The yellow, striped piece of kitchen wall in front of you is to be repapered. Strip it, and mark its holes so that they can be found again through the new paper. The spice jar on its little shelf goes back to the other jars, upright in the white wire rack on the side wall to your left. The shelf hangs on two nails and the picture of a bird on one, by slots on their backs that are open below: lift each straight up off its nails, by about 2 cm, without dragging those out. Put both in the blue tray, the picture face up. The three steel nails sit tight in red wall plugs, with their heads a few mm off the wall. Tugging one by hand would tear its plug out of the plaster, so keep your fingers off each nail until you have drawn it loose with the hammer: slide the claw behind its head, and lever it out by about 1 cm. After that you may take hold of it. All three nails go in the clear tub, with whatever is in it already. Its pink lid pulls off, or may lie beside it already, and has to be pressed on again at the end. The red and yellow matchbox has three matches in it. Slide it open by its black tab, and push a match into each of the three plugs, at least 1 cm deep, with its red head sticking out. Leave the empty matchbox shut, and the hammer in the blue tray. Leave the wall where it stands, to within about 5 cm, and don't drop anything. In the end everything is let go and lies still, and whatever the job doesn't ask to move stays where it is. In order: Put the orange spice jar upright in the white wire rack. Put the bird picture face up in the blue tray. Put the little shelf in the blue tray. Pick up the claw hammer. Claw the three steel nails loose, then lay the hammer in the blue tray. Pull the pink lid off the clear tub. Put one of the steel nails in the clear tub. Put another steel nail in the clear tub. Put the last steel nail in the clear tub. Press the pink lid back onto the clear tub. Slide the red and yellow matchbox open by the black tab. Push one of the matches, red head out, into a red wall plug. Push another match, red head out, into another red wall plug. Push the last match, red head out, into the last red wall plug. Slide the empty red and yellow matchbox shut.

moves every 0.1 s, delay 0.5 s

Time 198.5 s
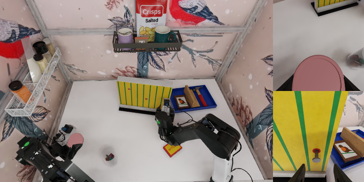C550 R542694388516521596599497484050 L426687329541566564584501446074

R499490503504501502500
R499490503504501502500
R500490503504501502500
R500490503504501502500
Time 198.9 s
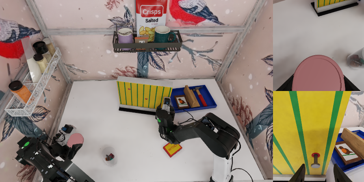C550 R542694390516521596599497484050 L426687329541566564584501446074

R500490503504501502500
R500490503504501502500
R500490503504501502500
R500491503503501502500
R500493503503501502500
R500495502
R500496501
R501497501
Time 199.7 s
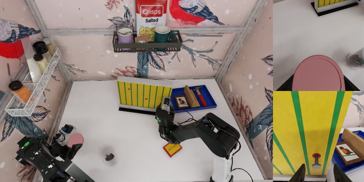C550 R542694390515521597599498485050 L426687329541566564584501446074

R501498501
R501499501
hold
hold
